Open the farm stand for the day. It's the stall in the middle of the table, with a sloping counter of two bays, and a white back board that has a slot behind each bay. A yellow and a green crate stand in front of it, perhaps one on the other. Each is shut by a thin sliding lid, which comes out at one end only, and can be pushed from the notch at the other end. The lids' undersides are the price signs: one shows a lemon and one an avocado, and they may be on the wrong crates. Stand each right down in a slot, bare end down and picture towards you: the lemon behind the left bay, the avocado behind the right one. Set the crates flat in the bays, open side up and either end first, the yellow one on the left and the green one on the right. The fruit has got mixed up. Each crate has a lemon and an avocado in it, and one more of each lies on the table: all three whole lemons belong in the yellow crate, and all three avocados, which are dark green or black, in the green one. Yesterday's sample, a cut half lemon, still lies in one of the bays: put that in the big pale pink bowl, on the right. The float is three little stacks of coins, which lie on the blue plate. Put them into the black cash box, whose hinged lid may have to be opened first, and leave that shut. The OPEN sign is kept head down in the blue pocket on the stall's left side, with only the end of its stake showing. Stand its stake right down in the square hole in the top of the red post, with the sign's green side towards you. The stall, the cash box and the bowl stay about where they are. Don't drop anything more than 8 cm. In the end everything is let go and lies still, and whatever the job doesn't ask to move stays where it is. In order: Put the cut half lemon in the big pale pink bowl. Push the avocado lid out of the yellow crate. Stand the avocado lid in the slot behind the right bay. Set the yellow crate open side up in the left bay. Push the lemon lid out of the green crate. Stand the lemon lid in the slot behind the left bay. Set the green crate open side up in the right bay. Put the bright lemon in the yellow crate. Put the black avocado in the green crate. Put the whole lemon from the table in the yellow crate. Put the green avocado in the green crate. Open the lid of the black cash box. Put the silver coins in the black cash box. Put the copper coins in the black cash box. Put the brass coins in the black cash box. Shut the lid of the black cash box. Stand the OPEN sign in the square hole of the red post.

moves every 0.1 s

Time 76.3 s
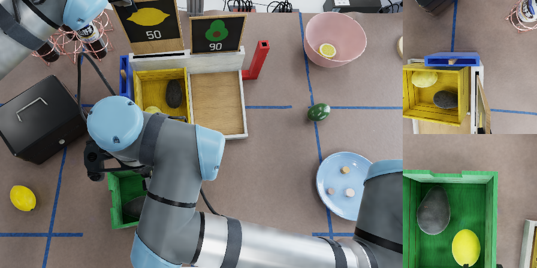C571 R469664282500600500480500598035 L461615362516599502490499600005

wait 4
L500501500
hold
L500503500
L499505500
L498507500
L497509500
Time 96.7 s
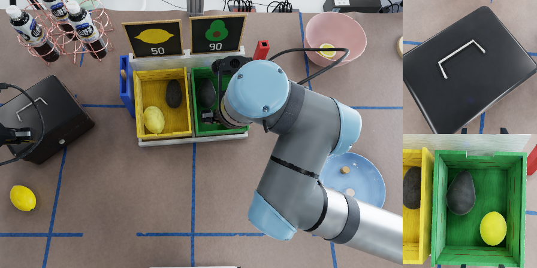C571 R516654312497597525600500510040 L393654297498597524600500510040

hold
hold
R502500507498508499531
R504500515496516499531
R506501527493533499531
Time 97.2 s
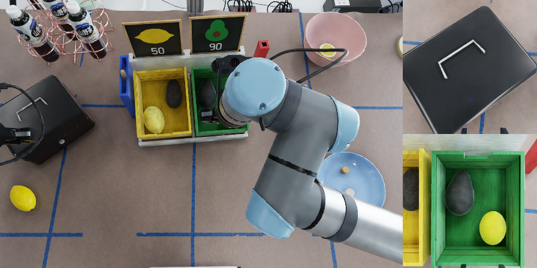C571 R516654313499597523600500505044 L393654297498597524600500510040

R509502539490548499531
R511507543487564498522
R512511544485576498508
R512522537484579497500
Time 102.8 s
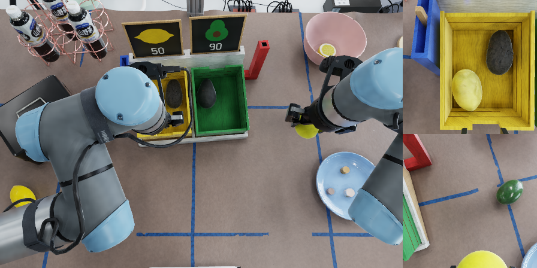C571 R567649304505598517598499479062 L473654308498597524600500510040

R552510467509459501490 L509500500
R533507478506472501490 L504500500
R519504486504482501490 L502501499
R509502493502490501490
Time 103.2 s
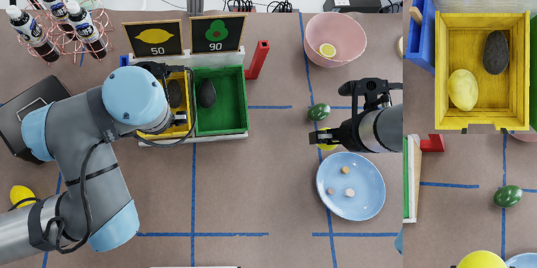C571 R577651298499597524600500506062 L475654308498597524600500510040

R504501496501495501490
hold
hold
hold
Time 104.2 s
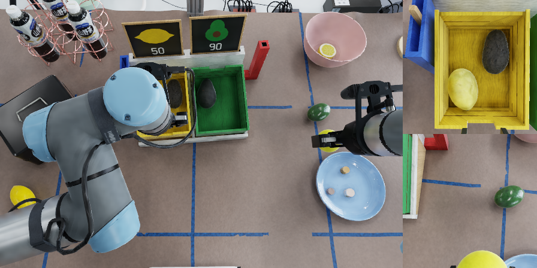C571 R577652297497597524600500509062 L475655307498597524600500510040

L505491512500501500460
L510483525500501500460
L514477536
L518476548500502501469
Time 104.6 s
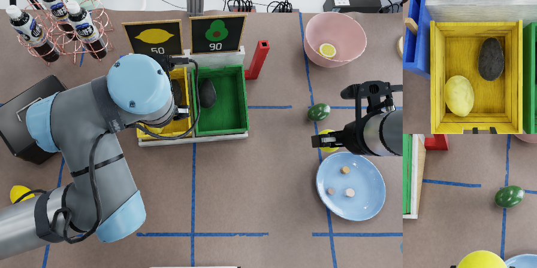C571 R577652297497597524600501509062 L477651312498597524600500509009

L521476556500502501484
L521489560500503501500
L519502561500503501500
L515522554
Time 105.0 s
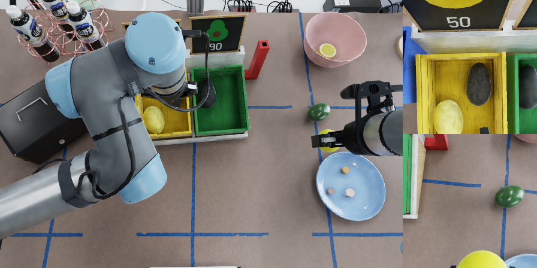C571 R577652297497597524600500509062 L482649326497597524600501507001

L511539548
L506549537
L503554529
L500549521
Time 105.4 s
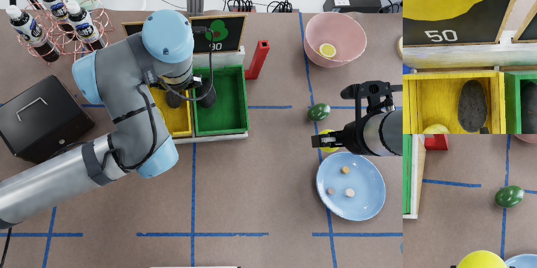C571 R577652297497597524600500509062 L484659335497597524600502506001

L499542516
L500532510
L500524507
L500515504
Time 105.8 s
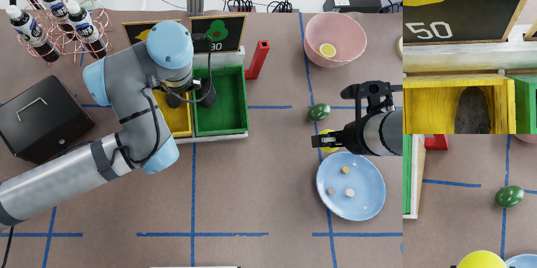C571 R577652297497597524600500509062 L484668338497597524600502506001

L500509502
L501504501
L501502501
hold
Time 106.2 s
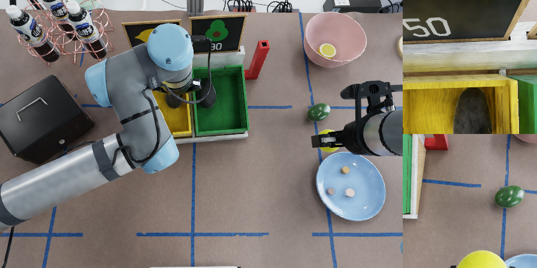C571 R577652297497597524600500509062 L484669339497597524600502506001

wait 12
L499506501
L499507501
L498507501
L496506501
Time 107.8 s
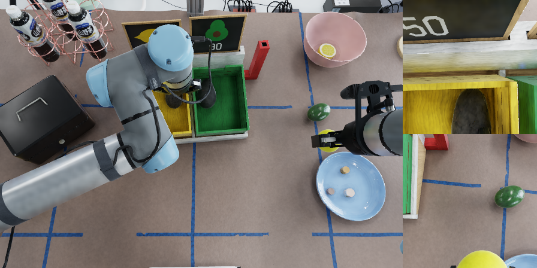C571 R577652297497597524600501509062 L484670339497597524600501506001

L493505501
L489505501
L485505500
L481504500
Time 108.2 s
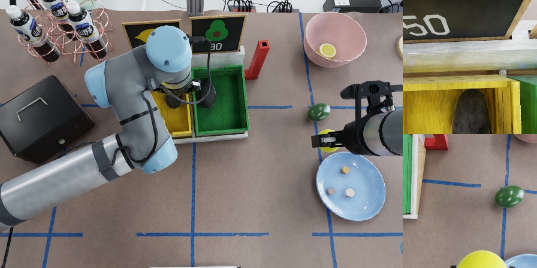C571 R577652297497597524600501509062 L483671339498597525600501505001

L479504500
L477504500
L476504500
L475504500
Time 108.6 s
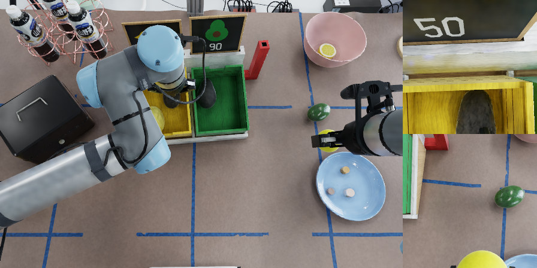C571 R577652297497597524600501509062 L480670339499597525600500505001

L479504499
L480499499
L481494499
L483487499
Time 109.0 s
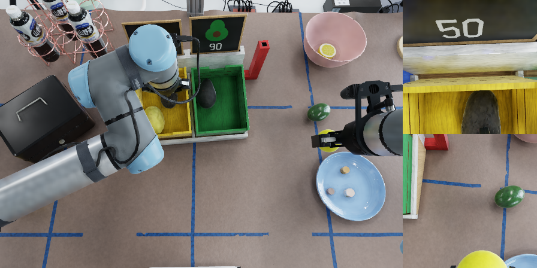C571 R577652297497597524600501509062 L476670339498597525600501505001

L486480499
L491477500
L494477501
L495484501
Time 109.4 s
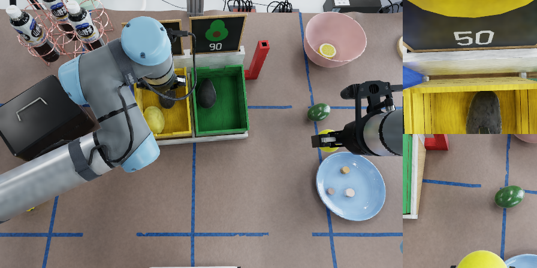C571 R577652297497597524600501509062 L474665339497597524600501506001

L496490501
L497495501
L498499501
L500500500
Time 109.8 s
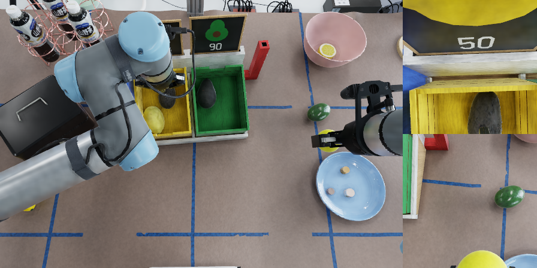C571 R577652297497597524600501509062 L474663339497597524600501506001

L500500500
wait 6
L501497490500500500540
L502495479500499500540
L504490458500499499540
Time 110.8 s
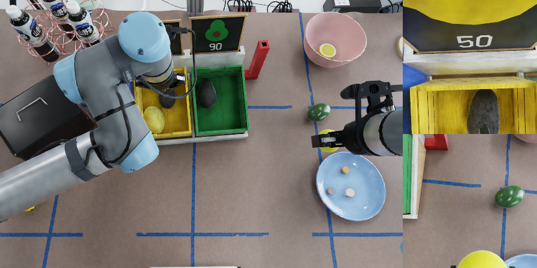C571 R577652297497597524600501509062 L474662337497597525600501506005

L504487439500498499540
L503483426500497499530
L503480419500497499516
L501482428
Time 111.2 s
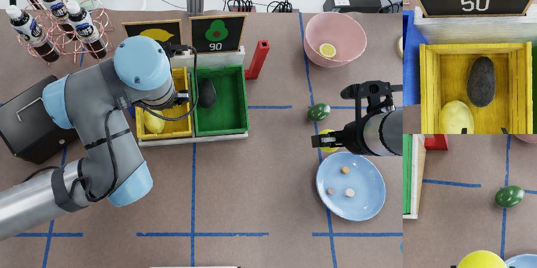C571 R577652297497597524600501509062 L476659323498597525600500508040

L500484438
L499490458
L498494473
L498498485
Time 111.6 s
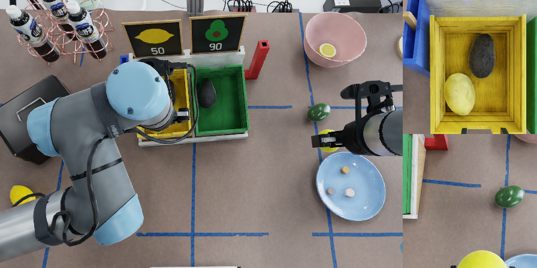C571 R577652297497597524600501509062 L476655310498597525600500509041

L498500492
L498501496
L499502498
L499502499
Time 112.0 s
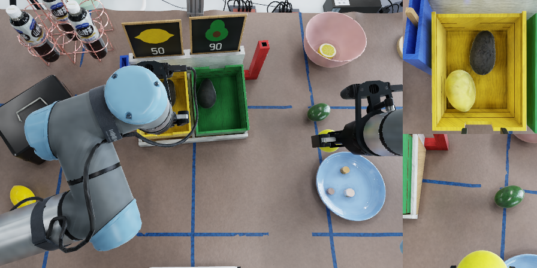C571 R577652297497597524600500509062 L476654308498597525600500509041

hold
hold
hold
L498498507500500500518
L497496515500501499518
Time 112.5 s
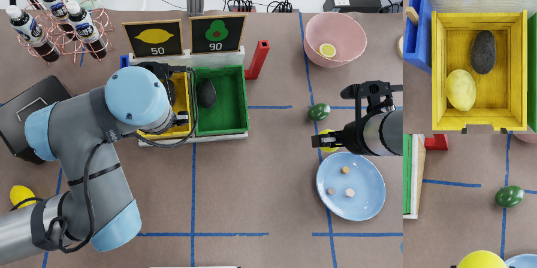C571 R577652297497597524600500509062 L476655308498597524600500509041

L495493530500502497518
L493490543500504496518
L494494555500507494509
L494498564501509492500
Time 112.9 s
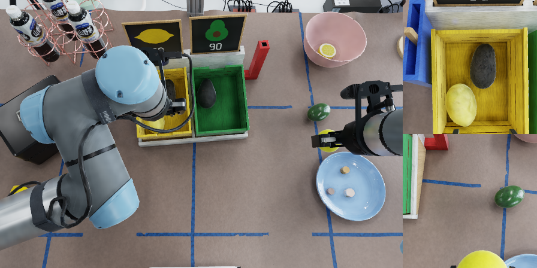C571 R577652297497597524600500509062 L474654317501597524600497506058

L496512565501510491500
L498524564501510491500
L500538554501509492500
L502548545501507494500
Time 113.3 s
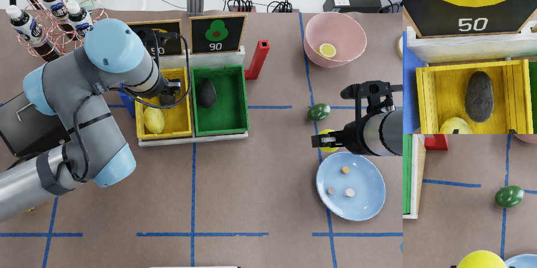C571 R577652297497597524600500509062 L473659331510596524600490498058

L503551534501505495500
L505550526500503497500
L505543519
L505537514
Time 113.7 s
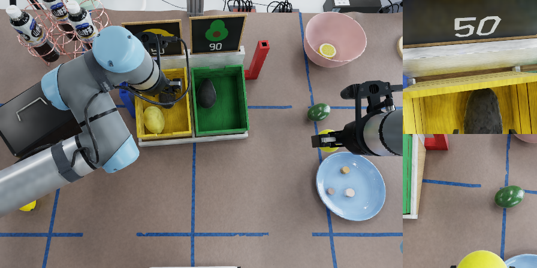C571 R577652297497597524600500509062 L474671338513596524599487495058

L505529509
L505524507
L505517505
L504513504
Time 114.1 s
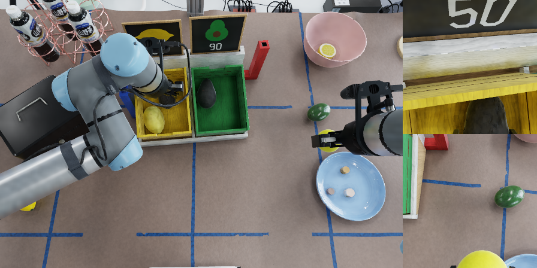C571 R577652297497597524600500509062 L474677340514596524599487495058

L503508503501500500460
L503504502501500500460
L502501501500500500460
L502500501
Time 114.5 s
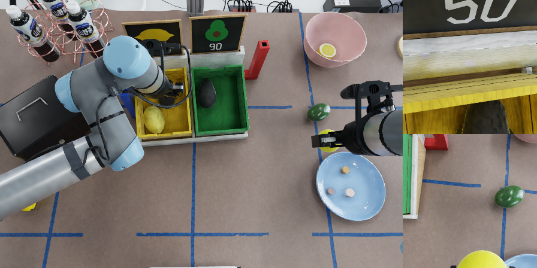C571 R577652297497597524600500509062 L475679341514596524599487495050

L502499500500500499460
L502500500500500500460
L502499500500500500460
L501500500500500500460
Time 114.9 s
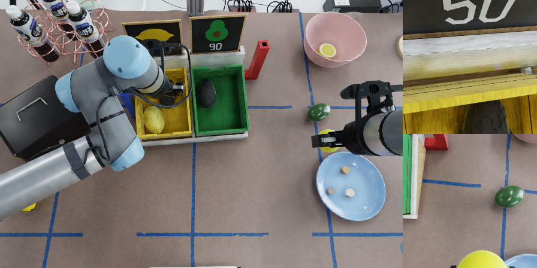C571 R577652297497597524600500509062 L475679341514596524599487495049

hold
L500494499
L500488498
L498477495
L497467493
L498456489
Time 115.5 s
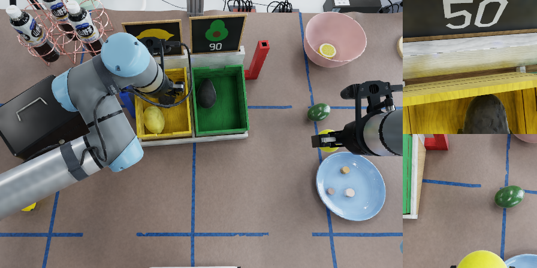C571 R577652297497597524600500509062 L475674339514596524599487495049

L500447485
L513445477500498502490
L525445470500496503490
L544451459499495505490
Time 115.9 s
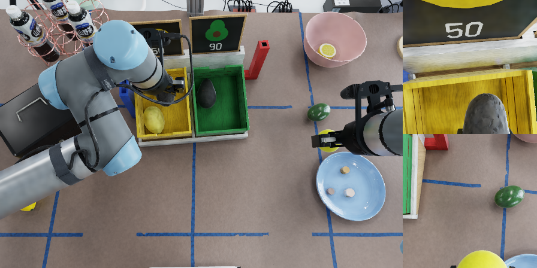C571 R577652297497597524600500509062 L477662334512596524599489496049

L563457449499494505490
L577467441499493506490
L586475436499492506490
L585483437499492506490
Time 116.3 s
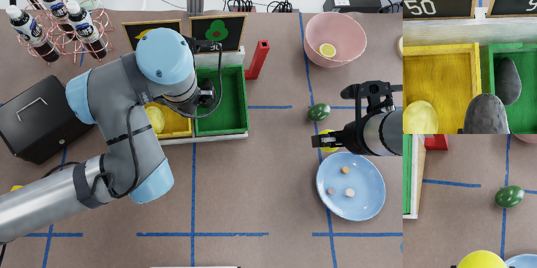C571 R577652297497597524600500509062 L494654321506597524600494502049

L582488439499492506490
L568494449499493506490
L555496458500495505490
L538497472500496504490
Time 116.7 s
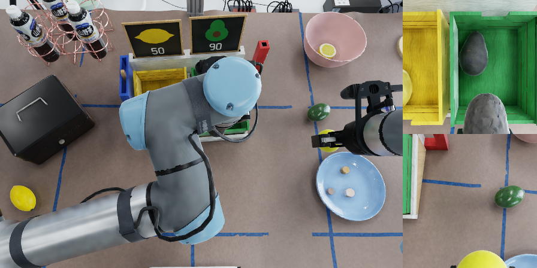C571 R577652297497597524600500509062 L511653309499597523600499508049

L524498483500498502490
L513498491
L507498495
L504499498
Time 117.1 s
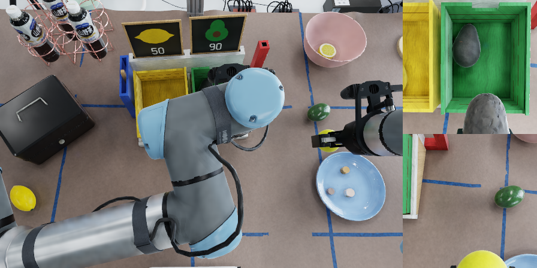C571 R577652297497597524600500509062 L515652305498597523600500510049

L503499499
L502499500
L502499500
L502498500
L502498500
L501499500
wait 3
L502499505499507501490
L503498509498515502490
L505498518496530504490
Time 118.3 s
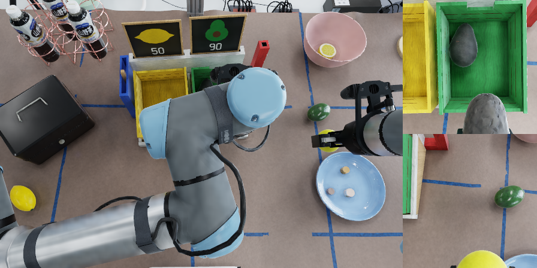C571 R577652297497597524600500509062 L515652306498597523600501504049

L506497526495543506490
L507500531494558508490
L507502534493569509490
L507508534492576510490
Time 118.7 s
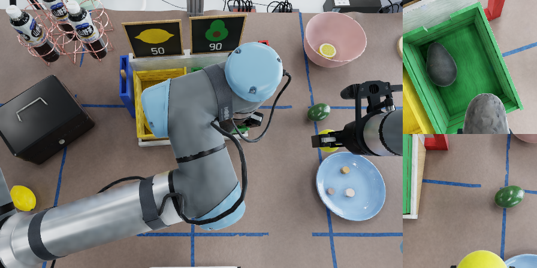C571 R577652297497597524600500509062 L517653312501598518592506462049

L506514533491581510490
L505523530491579510490
L503531528491576509490
L502541525493565507490
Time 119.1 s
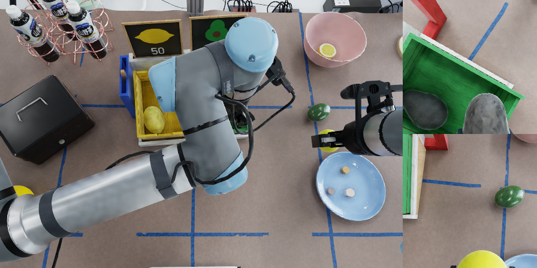C571 R577652297497597524600500509062 L518658319501600509550508414049

L501548523494553506490
L500551520496536504490
L499551518497523502490
L498546515499513501490
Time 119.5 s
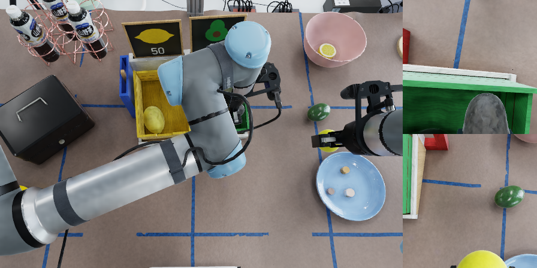C571 R577652297497597524600500509062 L518670324500600505516505401049

L498540512499507500490
L499533510500503500490
L500527507
L500521505
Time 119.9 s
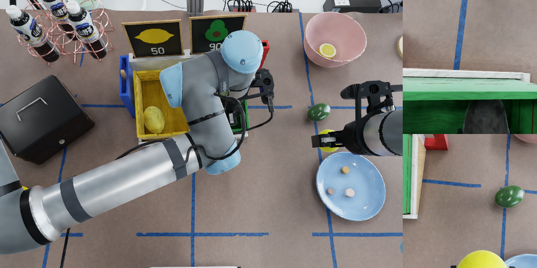C571 R577652297497597524600500509062 L518679327500600505513505401049

L500516504
L500510502500500500514
L501506501500500500511
L501503500500500500511
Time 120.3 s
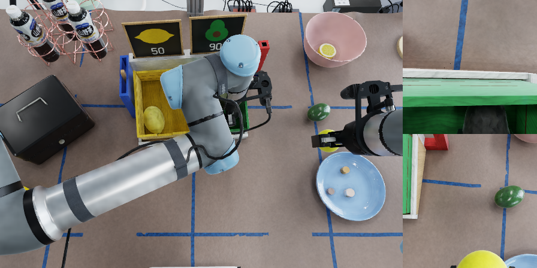C571 R577652297497597524600500509062 L517682327500600505512505401049

L501501500500500500511
L501500500500500500511
hold
hold
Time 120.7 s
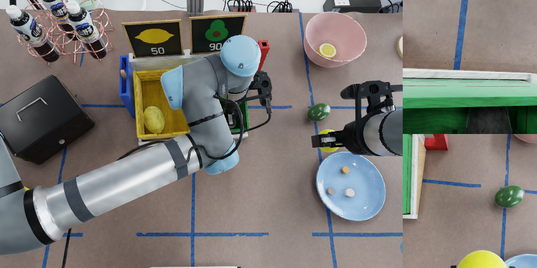C571 R577652297497597524600500509062 L518682327500600505513505401060

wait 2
L501493499
L501487497
L499473494500499500500
L498462491500497500500
R489500501 L484453485500488500500
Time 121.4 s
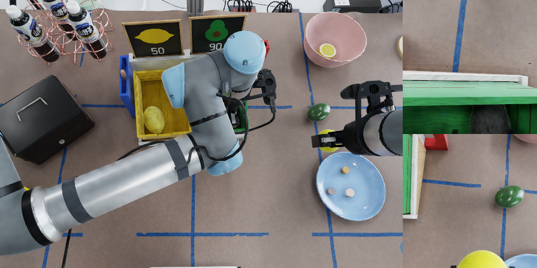C571 R577652297497597524600501509062 L519676326500600505513505401060

R479501502 L472448480500479500500
R458501503 L450449472499466499528
R440502504 L432453465499457499528
R419502505 L414461458499451499527
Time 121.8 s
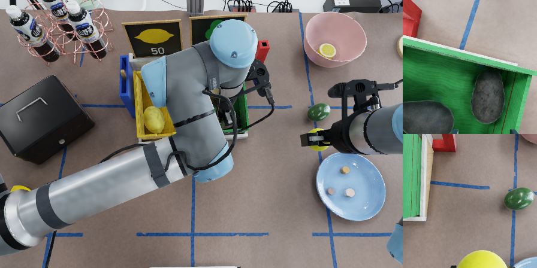C571 R569652298497597524600501509062 L509664319499600504536504407065

R404502505 L402468453499449499527
R394502505 L394475450499451499519
R387501504 L389480448500453499500
R384501504 L387485447500455499500
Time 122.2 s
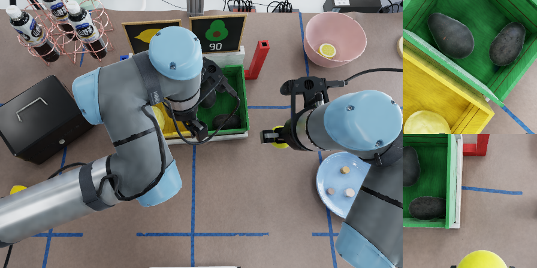C571 R545652299497597524600501509062 L486658308499600503571503429087

R383501503 L386488447500457499500
R382500503 L386491446500458499500
R381500503 L386494446499459499500
R381500504 L386496446499460499500
